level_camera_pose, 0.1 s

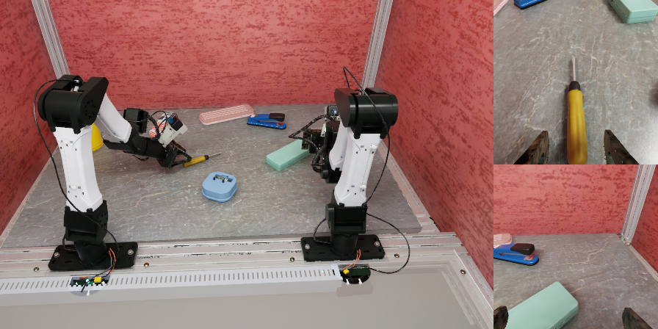R 240 614 976, 2 13 99, 100 3 -2, 95. L -194 687 951, 75 51 41, 49 -2 -87, 46. Camera 732, 0 61 80, 100 0 0
R560654494502513599600503498095 L451672488575551541549498413046

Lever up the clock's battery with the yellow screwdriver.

L455674491573550546553501415046
